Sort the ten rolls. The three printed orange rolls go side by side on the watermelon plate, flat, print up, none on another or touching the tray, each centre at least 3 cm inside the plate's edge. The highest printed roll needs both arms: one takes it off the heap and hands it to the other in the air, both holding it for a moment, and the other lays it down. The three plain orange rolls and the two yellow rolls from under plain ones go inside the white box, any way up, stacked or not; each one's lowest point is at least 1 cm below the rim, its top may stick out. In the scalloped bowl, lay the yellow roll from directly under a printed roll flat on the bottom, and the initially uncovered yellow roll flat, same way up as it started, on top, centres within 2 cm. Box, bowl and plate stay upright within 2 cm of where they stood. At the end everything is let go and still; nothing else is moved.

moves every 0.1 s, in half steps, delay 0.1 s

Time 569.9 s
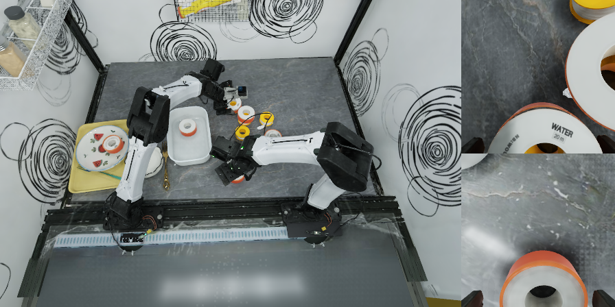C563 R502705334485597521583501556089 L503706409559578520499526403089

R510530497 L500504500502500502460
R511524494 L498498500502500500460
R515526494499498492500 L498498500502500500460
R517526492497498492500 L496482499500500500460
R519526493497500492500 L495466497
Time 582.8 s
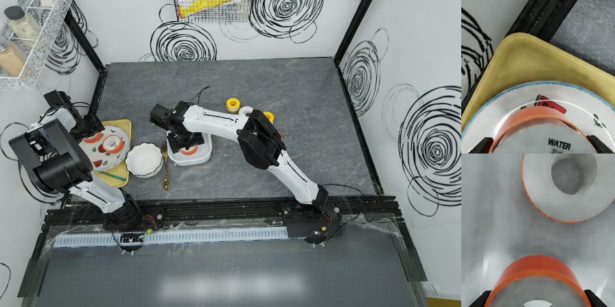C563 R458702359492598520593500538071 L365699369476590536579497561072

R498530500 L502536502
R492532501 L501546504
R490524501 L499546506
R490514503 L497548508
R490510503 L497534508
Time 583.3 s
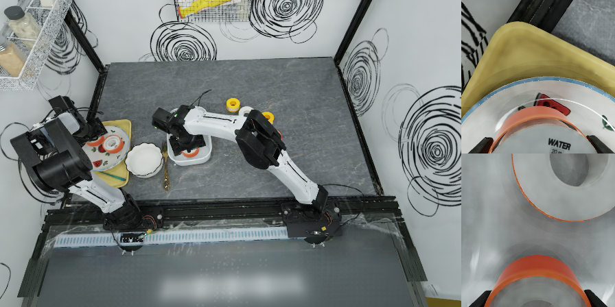C563 R458706359492598520593500538071 L365704368475590536579497561072

R494510501 L497524508
R496510501 L497516507
R496510501 L499516504
R498510500500500500514 L500518502496500499514
R498508498500500498510 L502518502496500499509
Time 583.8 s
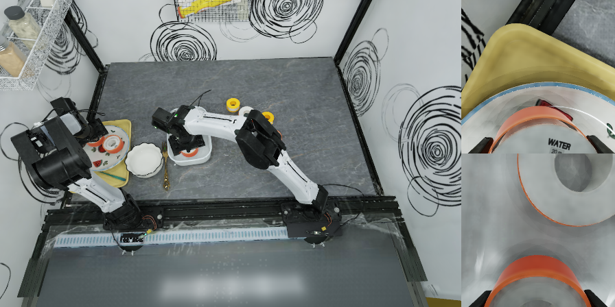C563 R458706359491598520593501538071 L365706369475589537579497561073

R500508498500500498509 L502514500496500499508
R500506498 L502508500
R500484498 L502486500
R498464498 L502468500
R500424500 L502434500
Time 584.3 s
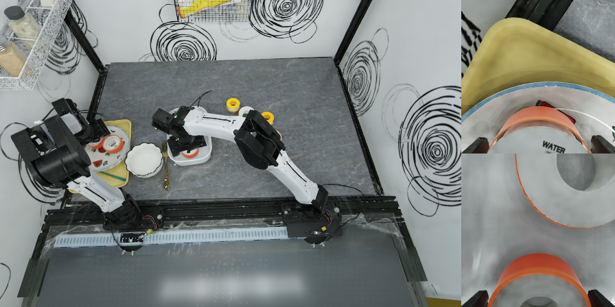C563 R458707359492598520593500538081 L365708369476590536579497561081

R502392500 L501402504
R533376501502500498509 L531394504504508501509
R564378499501500496509 L565406501504516501509
R617402501501500492506 L616444494500526498505
R647406511506500497500 L647468493497534496500
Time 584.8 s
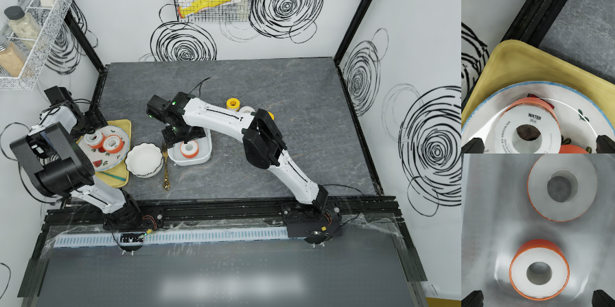C563 R459691360491597521593501537089 L369693371476589540582497557089

R660424520508498503500 L660486487497536496500
R649442527514496510500 L661492483497536496500
R636462531516492512500 L655490484498534498500
R628474530516490512500 L650488489500532500500
R624474531516490514500 L648488489500530500500
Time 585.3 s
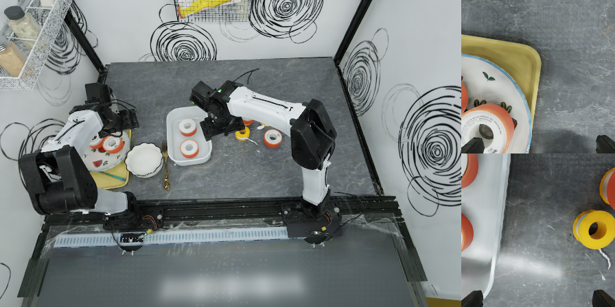C563 R494684363496597522594497533089 L403690372490589545595495530089

R624474531516488514500 L646490487502530500500
R625474529516488514500 L644488488502530500500
R625476527518486514500 L640486490502528500500
R625478525516484512500 L641484494504528501500
R624480523516482512500 L642482502504528501500
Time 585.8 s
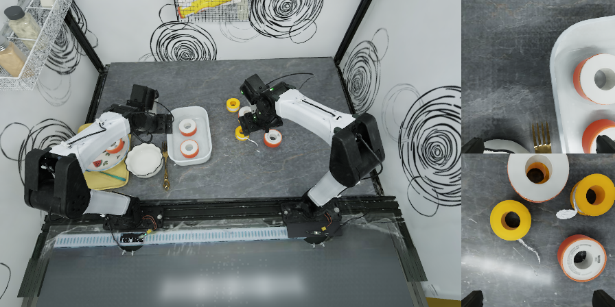C563 R526684368493596527595498531089 L436689370504588546600495502089

R623482525516480512500 L643478508506530501500
R622484523518480510500 L643476512508530499500
R620486521518478510500 L645476514508530499500
R618484524517476508500 L649474513508530497500
R615484524517476508500 L653474513508532497500
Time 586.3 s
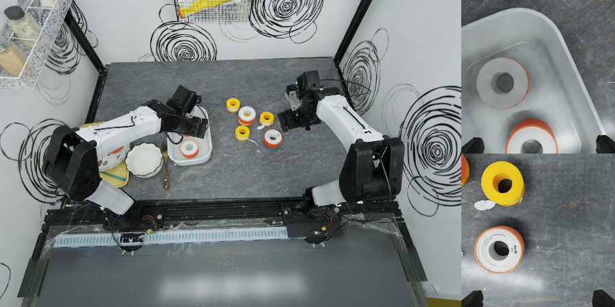C563 R558684372491594532596500528089 L468689369515588544597495476089

R611484525519474507500 L653474513510534497500
R592486523517474508500 L653476511508536499500
R577486527517474506500 L653478509508536499500
R551476529519474505500 L654478506506540499500
R534472529519478505500 L653482498504542501500
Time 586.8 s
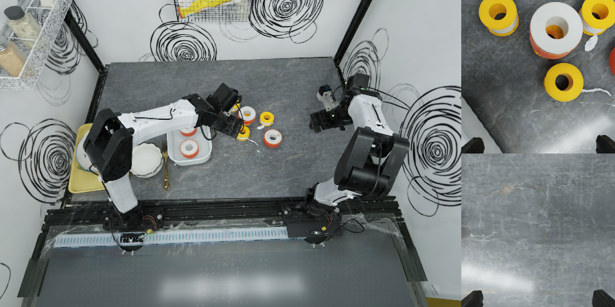C563 R584686374488593534596501529089 L500687372527586543588495454089

R509472523517482504500 L653490494502542502500
R497474519515484504500 L652498490502544502500
R488476516513488504500 L639524486501542504500
R488476516513490504500 L627548486499540504500
R490476514511492505500 L589572485499532506500
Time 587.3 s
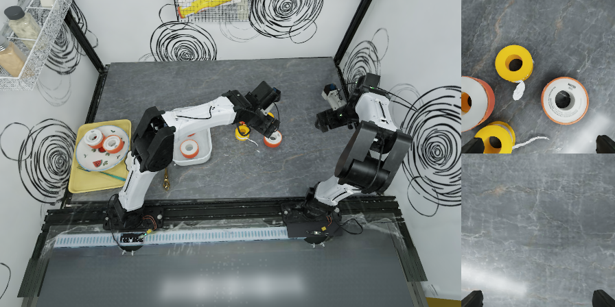C563 R588685376486592536594501535089 L532687373540584538574496433089

R490476514511494505500 L559586486497524507500
R492478513510496503500 L529570488498516502500
R495484509507498503500 L523548495502510498500
R497488505 L518522495503508495500
R498490502 L516510496501506496500
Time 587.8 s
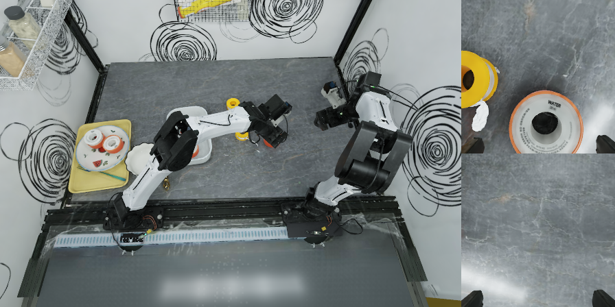C563 R586684377482590539592502538089 L540702372540586533567498426089

R500494500 L511506492500506498500
R502496498 L509508491
L507510491
L507510491
L505508491
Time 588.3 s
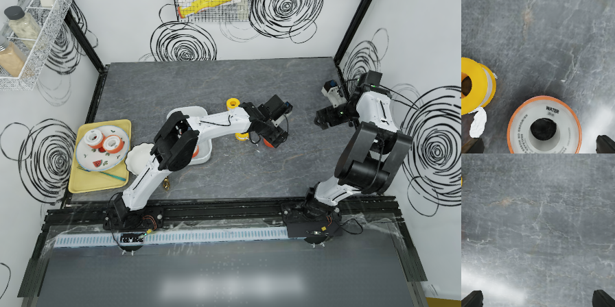C563 R586683378482590540592501538089 L541702372541585533566497425089

L505506491
L503502495
hold
hold
hold
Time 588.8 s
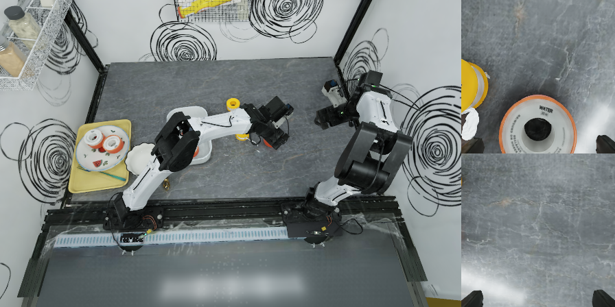C563 R586682378482590540592501538089 L542703371542585532564497424089

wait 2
L500508502
L501518504
L503536504
L501550504
L501552504
L501542504
L503520504
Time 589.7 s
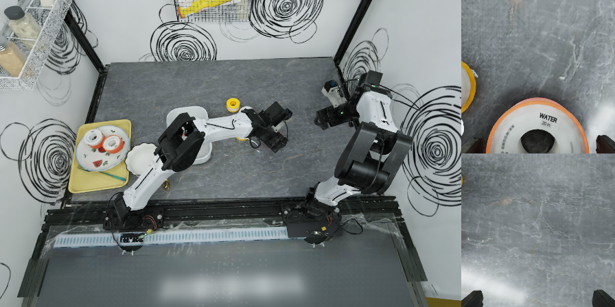C563 R586683377482590540592501538089 L542711371541586531565497424089

L503504504
L503498504
hold
hold
hold
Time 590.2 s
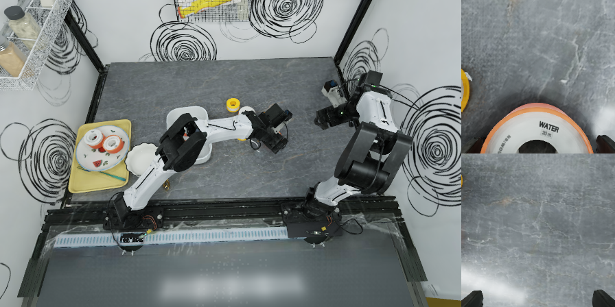C563 R586683377482590540592501538089 L543712372542585532564497424089

hold
hold
L498498498500500500460
L498498498500500500460
L498496498500500500460
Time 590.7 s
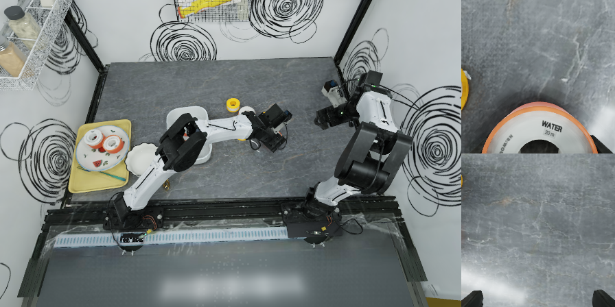C563 R586683377482590540592501538089 L543713372542585532564497424071

L498496498500498500460
L498480498500498500460
L496462499
R486502504 L486422498
R473504506 L473382498500496500490
R441506514 L440352492502490498490
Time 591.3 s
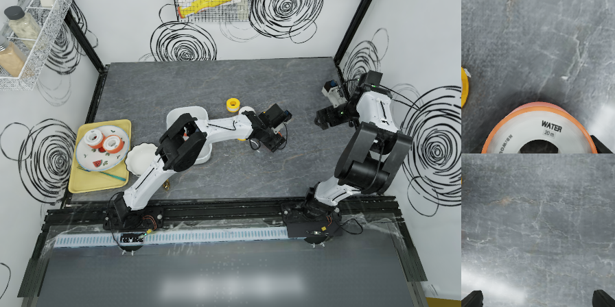C563 R586682377483590540593501538089 L542712371540586531564497424071

R412510523 L416326492505484493490
R385518529 L380344491507478491490
R375526530 L354382495505472493490
R374526534500510500500 L338436495504470497490
R374528538500512500500 L340462497506468497490
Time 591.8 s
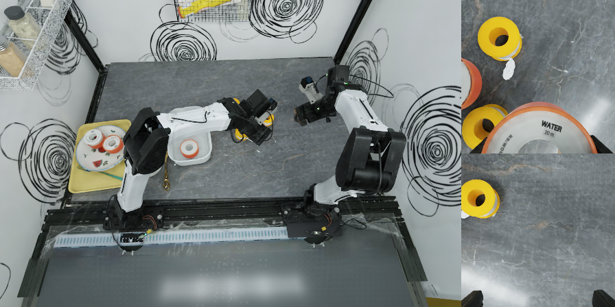C563 R565682382481590539590500543089 L522691366538587533570496429071

R377532542498514500500 L346472496507468495490
R377532546498516500500 L352466497511468492490
R376520554502516502500 L357460500515468490490
R373514557506516501500 L357462502515470490490
R378516552506514501500 L355468500513470492490
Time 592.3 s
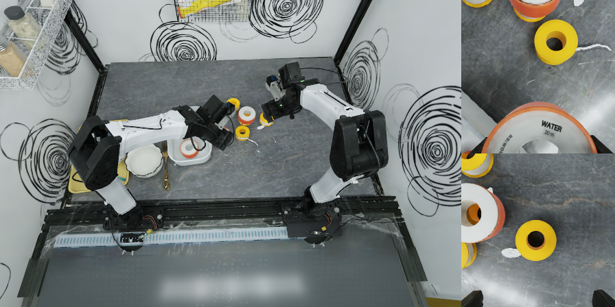C563 R538686388482591537590500544089 L488692361529588537582497442071

R383520547504514501500 L354474499511470492490
R405524540502512502500 L353478493511472494490
R420526534502512500500 L353482489510476497490
R449536523502510500500 L354484484508478497490
R470544514502508498500 L354488482506480497490
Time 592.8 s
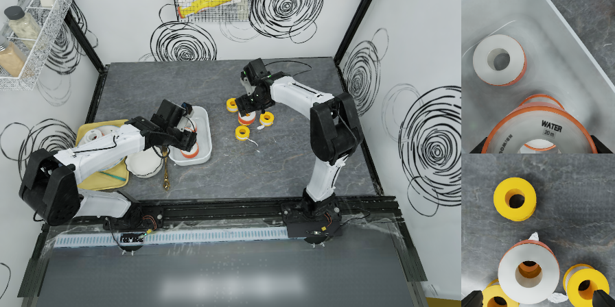C563 R516688395482590539591501541089 L456690359522586547592497462071

R487538510502506498500 L353494474502482500490
R493530507 L354498470502486500490
R492526503 L360500467500488500490
R494528501 L364502467500492500490
R494528501 L370502466500494500490
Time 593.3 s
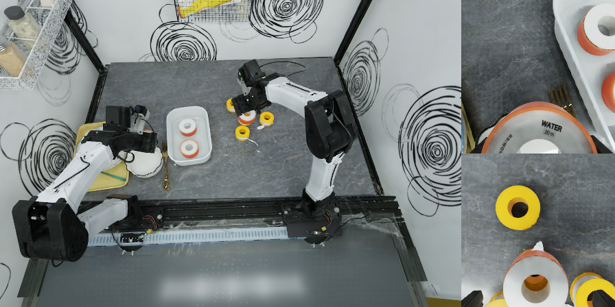C563 R514690396483590540592500539089 L422690356511585552599497484071

R494528499 L372502468502496500490
R495526497 L374500469502498500490
R497520496 L375500475502498500490
R500508500 L376492483506500499490
L372478494512498502490
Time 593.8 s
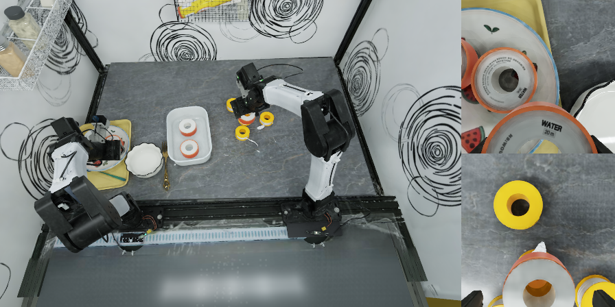C563 R514693396484590540592499539089 L391695348504587549600495502071

L387484500513500504490
L406496503513502506490
L443506508513506506490
L465512513513506506490
L482498517511506508490
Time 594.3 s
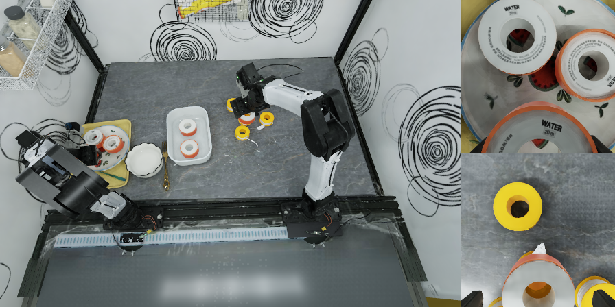C563 R514693396484590540592499538089 L372699345502587549600494508071

L494494513511504505490
L499490508508502501490
L501488508506502499490
L503490506506502499490
L503490506506502499490
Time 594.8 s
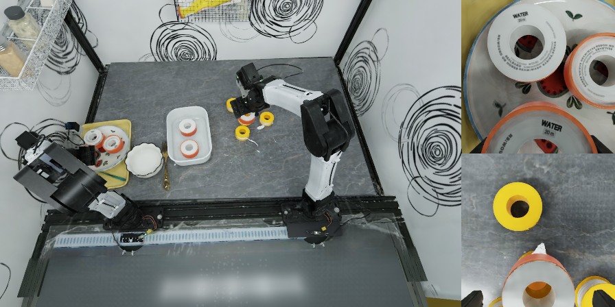C563 R514693396484590540592499538089 L370700346500586552600496506071

L503490504
L501492504
L498492502
L498494500
L498494500
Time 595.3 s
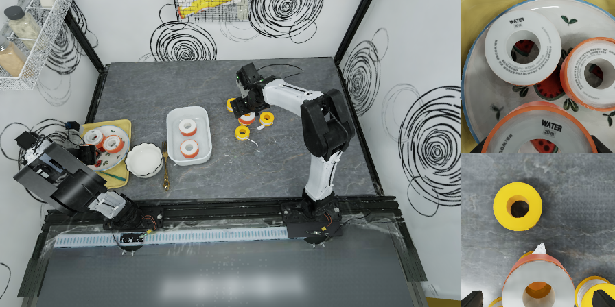C563 R514693396484590540592499538089 L371700347501585553600495505071

L498494500
L498494500
L498496500
hold
hold
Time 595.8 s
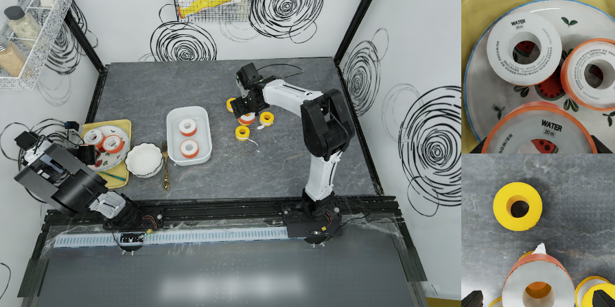C563 R514694396484590540592499538089 L370699347501584554600496505071

R502512498 L498508500
R501522496 L498518500
R503538493 L498534500
R501548496 L500552500
R498544502 L504560499
R495536507505500505500 L502554500
R492516511507500505500 L498534502
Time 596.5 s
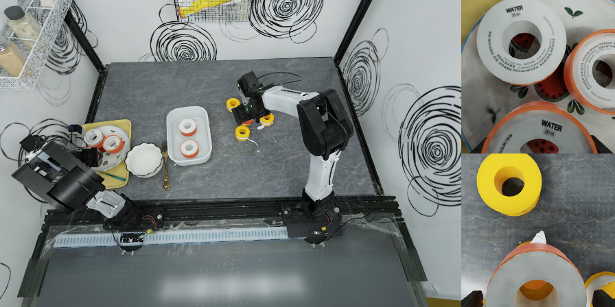C563 R515702393486592537592499538089 L370704347501584554600496505071

R490502514507500505500 L498522502
R490496514507500505500 L500518500
R492498511505500503500 L504518497
R493498509 L507520495497500496514
R493498507 L507520495497500496510
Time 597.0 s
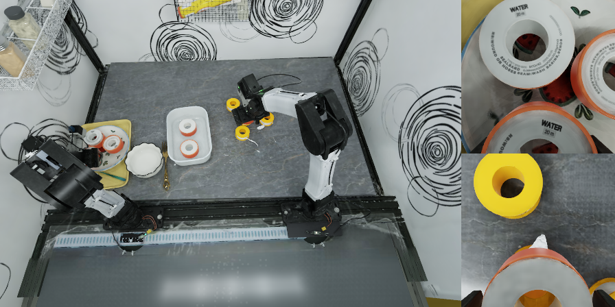C563 R515703394485591539592499538089 L369706348499584555600498505071

R495498507 L507516495497500496509
R495498505 L504510497
R496498503502500502460 L502488498
R498498500500500502460 L502468500
R500498498500500502460 L504436499
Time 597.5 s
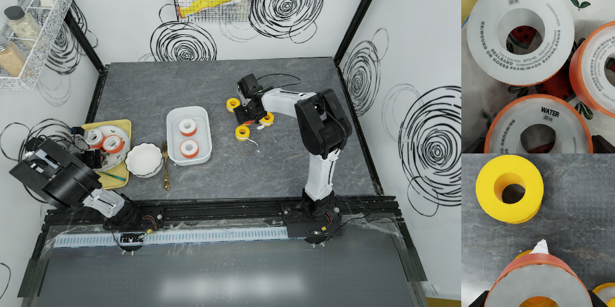C563 R514703395484590540592499538071 L370708347501584554600496505081

R500498498500500500460 L500402502
R500482498500500500460 L526396514494506503509
R500468498500500500460 L561410520484510500509
R480438491 L613444526469516496505
R461408483500498502490 L635466527457516498500
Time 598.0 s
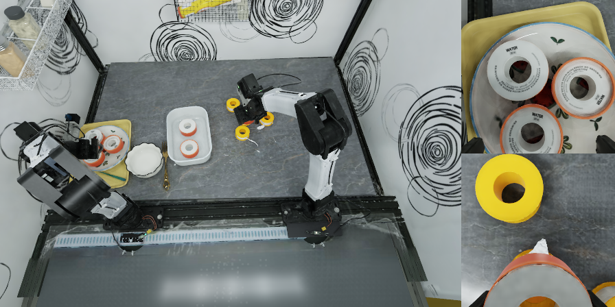C563 R515703394484591539592499538071 L375692352502585553600498498089

R421396471502494502490 L637474525454514503500
R397402454502490502490 L626474522454508506500
R382422440502490500490 L601478516459502508500
R382444436499492496490 L582484511461498510500
R388464439497494494490 L553490503467494509500
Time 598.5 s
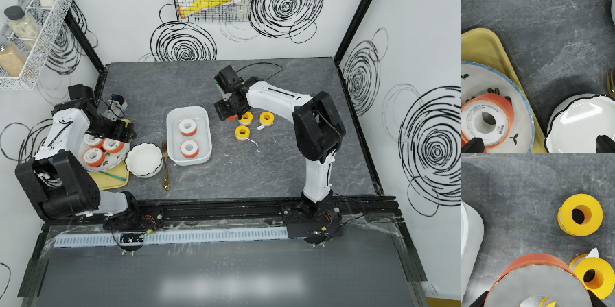C563 R493687388477589540588502547071 L405687361512594531597495477089

R391478443495496491490 L534488499475492510500
R395480442497498490490 L513488494483492510500
R391476445499496492490 L499488492489492510500
R399490446499496492490 L493488491493492509500
R408506450499496490490 L491488493497494507500
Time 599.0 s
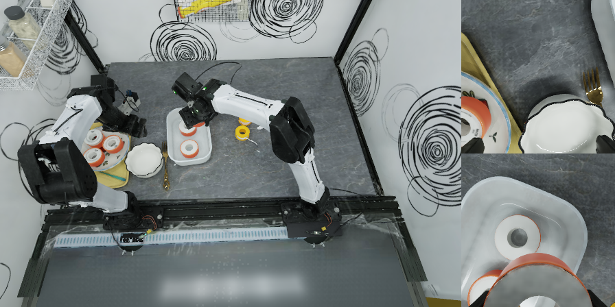C563 R464682376473589537584503555071 L413687362510598519597494478089

R443540466499500490490 L492488497497496507500
R469564478499502490490 L492488497499496506500
R497562492501504490490 L494490499499498506500
R503552504503506493490 L496496499
R503530510506504497490
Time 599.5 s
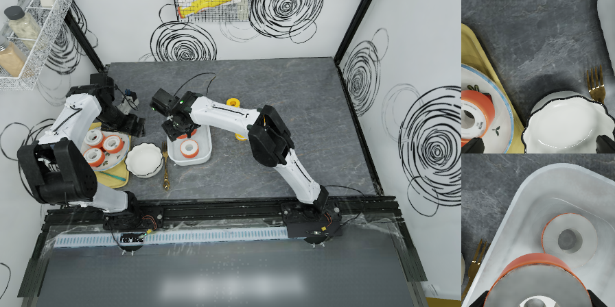C563 R452691369475591533582501557071 L412686361508598518598496480089

R501512508506504499490
R499500508506502499490
R499498508
R501498506
R503498506
